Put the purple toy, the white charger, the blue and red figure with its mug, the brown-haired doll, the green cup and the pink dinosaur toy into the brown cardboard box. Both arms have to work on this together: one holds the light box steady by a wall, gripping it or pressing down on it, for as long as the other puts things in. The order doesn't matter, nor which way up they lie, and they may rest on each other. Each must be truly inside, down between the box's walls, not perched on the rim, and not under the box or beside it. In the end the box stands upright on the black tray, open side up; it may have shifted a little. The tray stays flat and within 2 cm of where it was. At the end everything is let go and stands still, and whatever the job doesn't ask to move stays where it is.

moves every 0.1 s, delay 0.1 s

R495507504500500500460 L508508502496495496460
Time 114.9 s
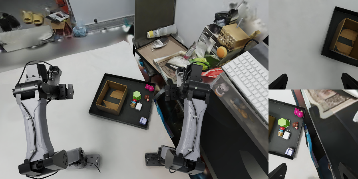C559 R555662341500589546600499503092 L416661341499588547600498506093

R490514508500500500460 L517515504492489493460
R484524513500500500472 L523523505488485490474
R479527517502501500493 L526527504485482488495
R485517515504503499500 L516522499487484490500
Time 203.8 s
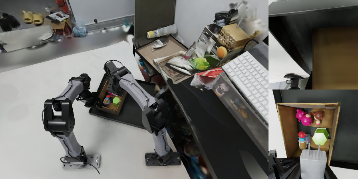C559 R473698360480597516594523473036 L451720347547587486534497594004

R495528501489500493490
R499523499489499493490
R503518498490499493490
R506512496491499494490
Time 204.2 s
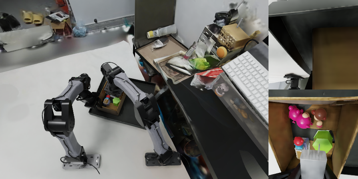C559 R470710362486599505595515471036 L451720347547587486534497594004

R508508496493499495490
R508505496495499496490
R508504497497499496490
R507504497498499497490
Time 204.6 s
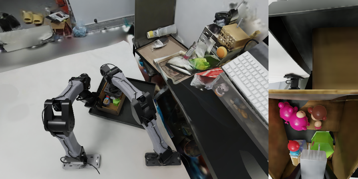C559 R469715362489599499595511471036 L451720347547587486534497594004

R507504498498499497490
R507507499498499497490
R507509499497498496490
R506509499497498496490
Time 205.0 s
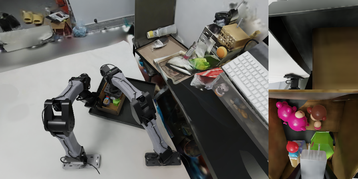C559 R469716362489599498595510471036 L451720347547587486534497594004

R506506499498498497490
R506499499
R506495500
R505495500
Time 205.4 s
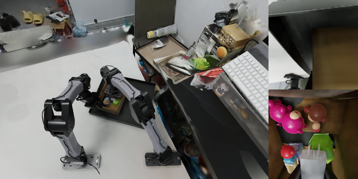C559 R469719361491600496595507471036 L451720347547587486534497594004

R506494500
R506494500
R506494500
R506494500
R505494500
R505494500
R505494500
R506494500
R506494500
R505495500
R505495500
R505494500
R505495500
R505494500
R505495500
R505495500
R505495500
R505495500
R505495500
R505495500
R505495500
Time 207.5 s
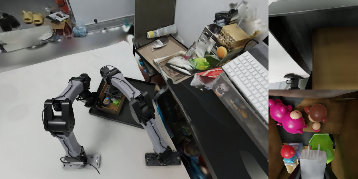C559 R470719361491600496596507472036 L451720347547587486534497594004

R504495500
R503495501
R502496501
R501496501
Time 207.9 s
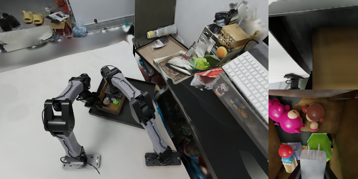C559 R470719361492600495596506472036 L451720347547587486534497594004

R500497500
R500497500
R500497500501501500514
R500497500501501500509
R500497500501501500508
R500497500
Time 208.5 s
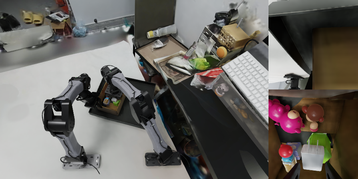C559 R471719361492600495596506472045 L451720347547587486534497594004

R500497500
R500497500
R500482500504501503500
R500467500507501505500
R500467501507501505500
R501456499510501508500
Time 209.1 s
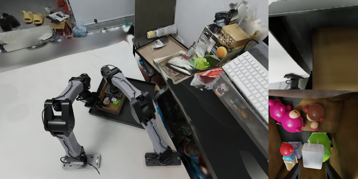C559 R470717361491600497596508472045 L451720347547587486534497594004

R502452497511501509500
R503448496512501510500
R507450492512501509500 L500500500500500500537
R512456485509501507500 L500500500500500500537
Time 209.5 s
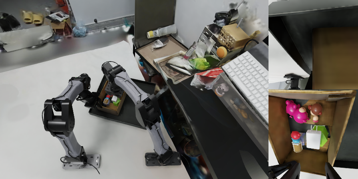C559 R472704359485599504595516473045 L451720347546587486534497594009

R517463480507501505500 L500500501500500500525
R511475487505501504500 L501500503
R506486494504501503500 L501500503
R502495500502501502500 L502489503
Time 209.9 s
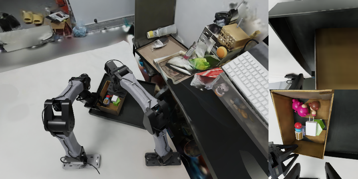C559 R476693354480597510594522475045 L451720346546588485534499594039

L501478503
R500498501 L500465503
R500498501 L499456504
L498454502503500498500
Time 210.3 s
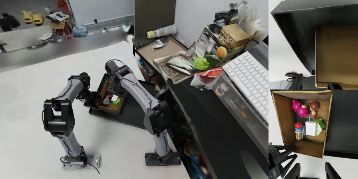C559 R477693354480597510594522474045 L451716346545588484534500594039

R500498500 L498464499
L495467497503500498500
L493469497503500498500
L492468499505500498500
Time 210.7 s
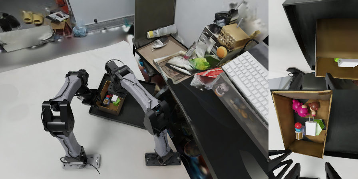C559 R477693354480597510594522474045 L450710346545588482533503594039

L492469500506501498500
R499497501 L494471500506501498500
R499495502503500502500 L495473500506502498500
R498494502503500502500 L496473501506501498500
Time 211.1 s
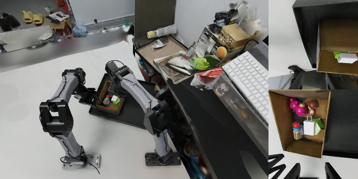C559 R477694353481598509594521474045 L447706346545587482532503595039

R498495502503500502500 L495474501506501498500
R498495503503500502500 L495474501506501498500
R498495503502500502500 L497477501506501498500
R497495503502500502500 L499480501506501498500
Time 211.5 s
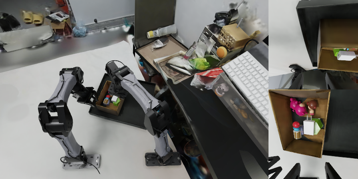C559 R477694353481598509594521474044 L445704345545587482533503595039

R497495503502500502500 L501482501506501498500
R498495503502500502500 L501482502507501498500
R498495503502500502500 L501482502507501498500
R498495503503500502500 L501482502507501498500
R498495503503500502500 L501482502507501498500
R498495503503500502500 L501482502507501498500
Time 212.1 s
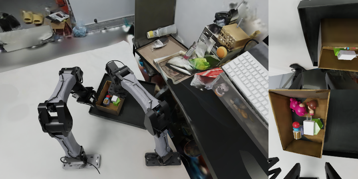C559 R477694353481598509594521474044 L445703345545587481533503594039

R497495503503500502500 L501482502506501498500
R497495503502500502500 L501484502506500499500
R498496503 L501489502504500499500
R498496502 L501495501
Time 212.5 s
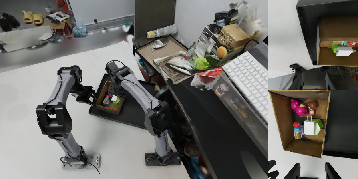C559 R477693353480598510594522474044 L445700345545588485534499594039

R498496502 L501497502
R498496503 L501497502
R498496503 L501497502
R498496502 L501497502
R498496503 L501497502
R498496503 L501497502
R498496503 L501497502
R498496503 L501497501
R498496503 L501498501
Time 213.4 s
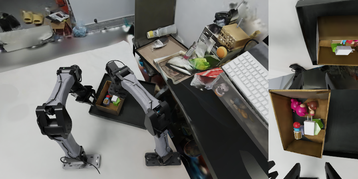C559 R477693353480598510594522474044 L445699345545588485534498594039

R498496502 L501498500
R498496502 L502498500
R498497502 L502498500
R498497502 L502498500
R498497502 L502498500
R498497502 L502498500
R498497502 L502498500
R498497502 L501498500
R498497502
R499497501
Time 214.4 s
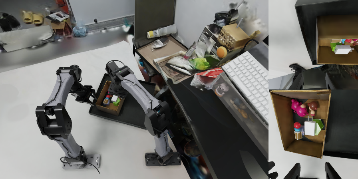C559 R477693353480597510594522474044 L445699346546588486534498594039

R499497501
R499497501
R499497501
R499498501
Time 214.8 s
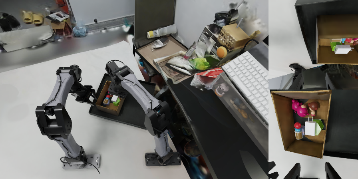C559 R477693354480597511594522474044 L445699346546588486534498594039

done
